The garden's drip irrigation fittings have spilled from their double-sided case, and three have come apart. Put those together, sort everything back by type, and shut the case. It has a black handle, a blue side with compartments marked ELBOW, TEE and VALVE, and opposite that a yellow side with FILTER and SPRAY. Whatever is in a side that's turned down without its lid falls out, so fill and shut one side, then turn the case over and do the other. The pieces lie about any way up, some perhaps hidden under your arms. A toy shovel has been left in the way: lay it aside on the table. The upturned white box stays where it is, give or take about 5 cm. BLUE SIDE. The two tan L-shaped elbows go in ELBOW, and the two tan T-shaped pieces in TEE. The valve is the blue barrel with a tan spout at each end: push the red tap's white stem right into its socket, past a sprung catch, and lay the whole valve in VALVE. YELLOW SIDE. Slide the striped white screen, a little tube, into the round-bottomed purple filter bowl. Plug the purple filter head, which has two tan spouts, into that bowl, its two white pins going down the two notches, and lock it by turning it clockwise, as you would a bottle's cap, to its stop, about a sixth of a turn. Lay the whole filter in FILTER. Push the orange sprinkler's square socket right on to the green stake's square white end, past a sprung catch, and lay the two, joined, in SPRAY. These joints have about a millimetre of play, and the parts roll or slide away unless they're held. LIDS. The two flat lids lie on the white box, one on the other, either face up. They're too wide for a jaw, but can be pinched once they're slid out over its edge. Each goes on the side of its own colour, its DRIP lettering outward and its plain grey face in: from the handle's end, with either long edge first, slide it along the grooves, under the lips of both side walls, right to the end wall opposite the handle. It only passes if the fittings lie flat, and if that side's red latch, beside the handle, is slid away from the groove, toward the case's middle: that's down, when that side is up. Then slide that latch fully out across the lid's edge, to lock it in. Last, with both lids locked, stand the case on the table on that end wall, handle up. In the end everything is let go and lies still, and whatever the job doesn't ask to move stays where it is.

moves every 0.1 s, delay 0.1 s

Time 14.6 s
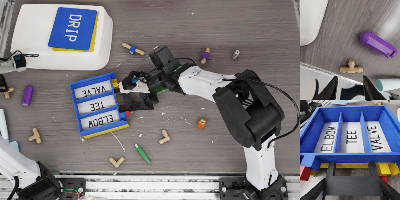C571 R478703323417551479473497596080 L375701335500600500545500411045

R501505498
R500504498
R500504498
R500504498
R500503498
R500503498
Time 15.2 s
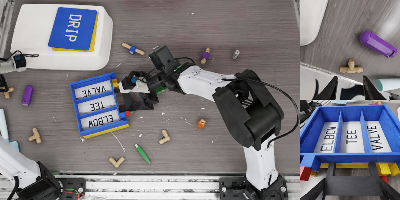C571 R478703323417551479474498596080 L375701335500600500545500411045

R501501498500500500514 L500506503502500500495
R501499499500499500510 L498512507503500501495
R506495496498498501506 L499520507503500501500
R509486496497497503500 L501526505
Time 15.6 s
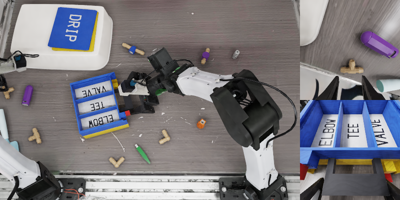C571 R478707323420556479474498596091 L375702336499600501545501411041

R524480497493499500500 L502527502
R538477495489501495500 L502523501501500500500
R542463496490505481500 L501517502
R537447497494508469500 L500513501501500500500
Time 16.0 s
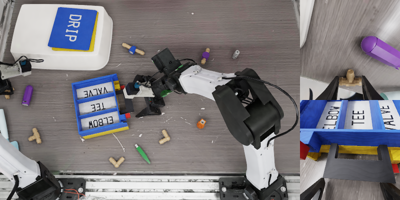C571 R486710321426563476473505596091 L376709335500600500544500410041

R514434489506506459500 L501509501
R498433476513504452500 L501507500500499499500
R487443462516501458500 L501506500
R486452460516500467500 L501506500
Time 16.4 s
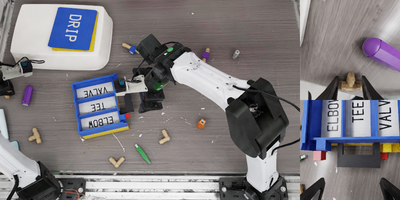C571 R486695319456589485475504597091 L376711335500600500544500410041

R491472473510501482500 L501504500
R491488485503502494500 L501504500
R496497496498505500500 L501503500
R496495500497506503500 L501503500
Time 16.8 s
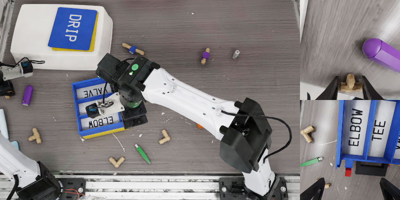C571 R480688308478597496466496594091 L376712335500600500544500410041

R495490501497506506500
R495487500497506507500
R495487500496505507500
R494488499496505507500
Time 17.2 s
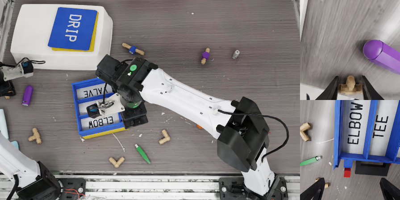C571 R481689309480598497467496594091 L376712335500600500545500410041

R493487498496504507500
R493488498497503507500
R495488500498502506500
R496489501500501505500
